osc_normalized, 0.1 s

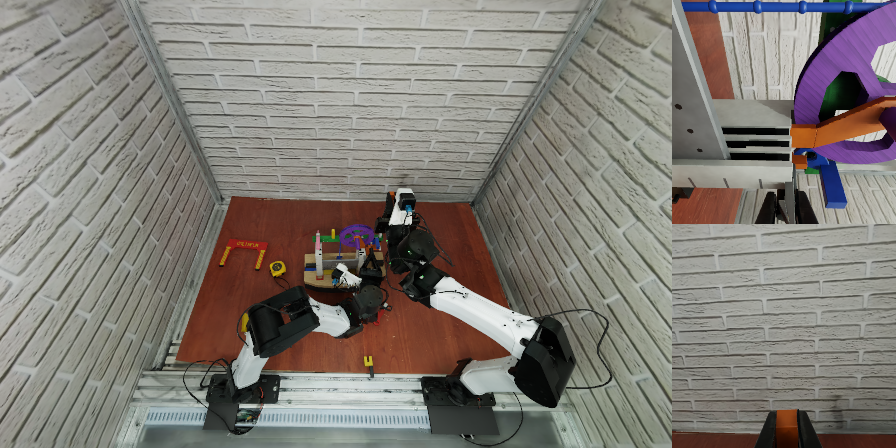R 386 -95 405, 98 5 19, 5 -100 -1, 13. L 337 -63 178, 99 -13 0, 1 1 100, 13. Camera -107 56 915, 62 -1 -79, 1 -100 2

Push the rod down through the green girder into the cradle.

[0.001, -0.002, -0.012, 0.000, 0.000, 0.000, 1.00, 0.000, 0.000, 0.000, 0.000, 0.000, 0.000, 1.00]
